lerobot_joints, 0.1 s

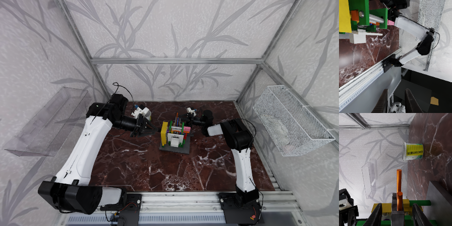R joints 16 136 72 62 -62 90, 465 -21 116, 22 98 -1, -2 -1 -100, 44. L joints -7 83 91 -85 60 -14, 236 127 331, -1 -87 -49, -1 -49 87, 23. Camera -51 61 800, 64 -1 -77, -1 -100 0
{"right_j1.pos": 15.9, "right_j2.pos": 135.8, "right_j3.pos": 71.8, "right_j4.pos": 62.4, "right_j5.pos": -62.2, "right_j6.pos": 89.8, "right_grip.pos": 46, "left_j1.pos": -6.9, "left_j2.pos": 83.1, "left_j3.pos": 90.8, "left_j4.pos": -85.0, "left_j5.pos": 60.3, "left_j6.pos": -14.4, "left_grip.pos": 25}

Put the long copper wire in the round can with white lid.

{"right_j1.pos": 16.5, "right_j2.pos": 135.7, "right_j3.pos": 71.1, "right_j4.pos": 63.7, "right_j5.pos": -62.4, "right_j6.pos": 90.8, "right_grip.pos": 46, "left_j1.pos": -6.9, "left_j2.pos": 83.1, "left_j3.pos": 90.8, "left_j4.pos": -85.0, "left_j5.pos": 60.3, "left_j6.pos": -14.4, "left_grip.pos": 24}
